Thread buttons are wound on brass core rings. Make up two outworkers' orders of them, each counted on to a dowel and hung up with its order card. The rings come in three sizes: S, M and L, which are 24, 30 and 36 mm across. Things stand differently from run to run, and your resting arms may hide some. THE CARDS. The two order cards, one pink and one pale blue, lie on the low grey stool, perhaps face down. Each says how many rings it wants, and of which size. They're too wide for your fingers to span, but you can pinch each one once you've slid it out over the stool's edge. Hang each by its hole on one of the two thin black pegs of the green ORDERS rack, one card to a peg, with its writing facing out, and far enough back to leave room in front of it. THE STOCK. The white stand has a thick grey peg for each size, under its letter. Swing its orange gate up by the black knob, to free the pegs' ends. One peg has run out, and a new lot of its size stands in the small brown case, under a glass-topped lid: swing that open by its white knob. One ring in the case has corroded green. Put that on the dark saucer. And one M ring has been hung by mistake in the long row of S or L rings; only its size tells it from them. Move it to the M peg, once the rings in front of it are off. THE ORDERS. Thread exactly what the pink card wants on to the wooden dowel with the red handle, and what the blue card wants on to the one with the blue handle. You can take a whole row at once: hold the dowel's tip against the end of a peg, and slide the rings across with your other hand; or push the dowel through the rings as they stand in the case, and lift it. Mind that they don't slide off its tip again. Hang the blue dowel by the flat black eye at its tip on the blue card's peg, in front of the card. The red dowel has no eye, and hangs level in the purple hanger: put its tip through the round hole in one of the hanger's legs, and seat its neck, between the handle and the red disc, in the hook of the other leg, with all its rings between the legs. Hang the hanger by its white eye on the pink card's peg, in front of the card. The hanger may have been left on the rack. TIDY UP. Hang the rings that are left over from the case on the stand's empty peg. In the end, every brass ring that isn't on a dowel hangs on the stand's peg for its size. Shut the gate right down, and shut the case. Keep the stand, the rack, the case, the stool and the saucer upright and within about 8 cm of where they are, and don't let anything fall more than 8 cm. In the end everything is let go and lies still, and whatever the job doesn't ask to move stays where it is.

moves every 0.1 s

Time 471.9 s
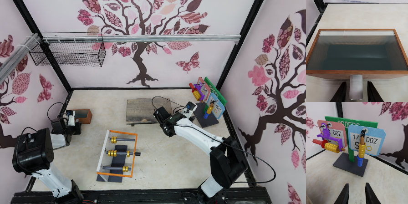C550 R554667369574530561564499423026 L382713384496557582600501504033

hold
L499496502
L499496503
L499496503
L499496503
L499496503
L500496503
L500496503
L501496503
L500496503
L500496503
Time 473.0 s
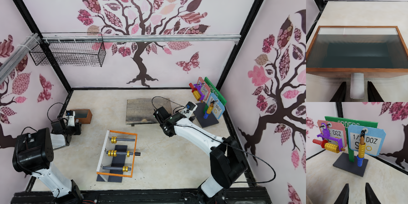C550 R554667369574530561564499423026 L382713384496558581600501504033

L500496503
L500497503
L499497502
L500498502
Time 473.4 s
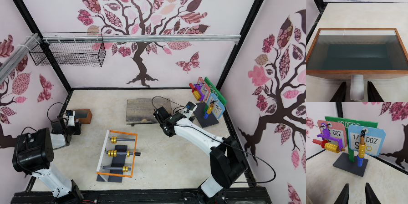C550 R554667369574530561564499423026 L382713385496557582600501504033

L500499501
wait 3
L502499493498500499500
L503498486497501499500
L504492477496501498500
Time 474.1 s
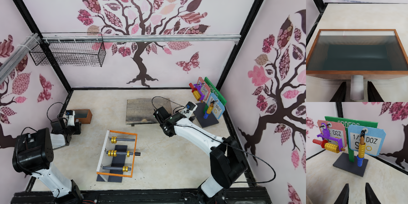C550 R554667369574530561564499423026 L381712384497557582600501503033

L505486468495500498500
L507481464493500497500
L509481464491500496500
L506479474494500498500
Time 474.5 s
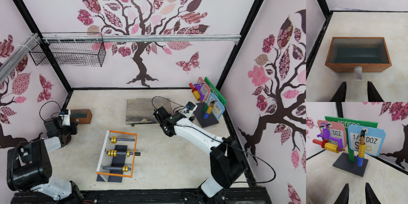C550 R554667369574530561564499423026 L382701378496556583600501504033

L502477484498500500500
L501487490
L501494494
L502499494
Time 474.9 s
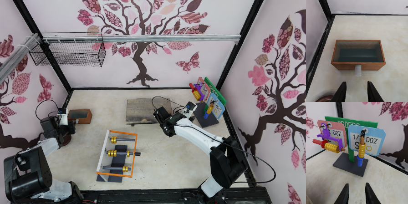C550 R554667369574530561564499423026 L382696376496556583600501504033

L502500494
L502499495
L501498496
L501498497
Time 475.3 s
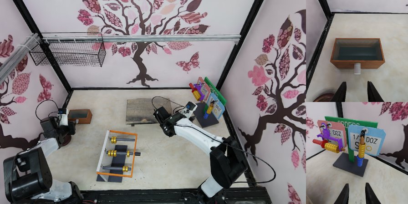C550 R554667369574530561564499423026 L382696375496557582600501504033

L501499498
hold
hold
hold
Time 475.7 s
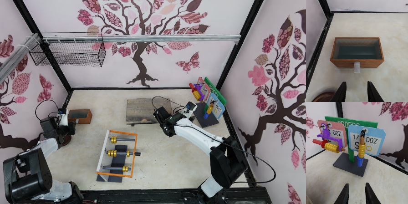C550 R554667369574530561564499423026 L382696375496557582600501504033

hold
hold
hold
hold
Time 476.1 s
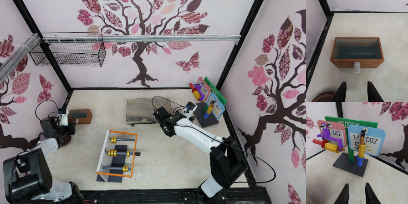C550 R554667369574530561564499423026 L382696375496557582600501504033

hold
hold
hold
hold
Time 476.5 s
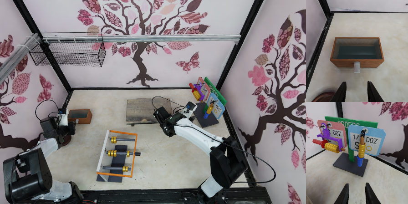C550 R554667369574530561564499423026 L382696375496557582600501504033

hold
hold
hold
hold
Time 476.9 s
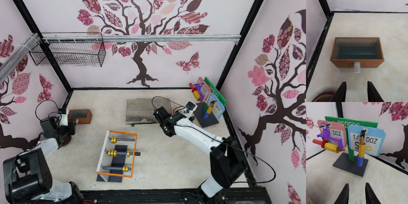C550 R554667369574530561564499423026 L382696375496557582600501504033

done
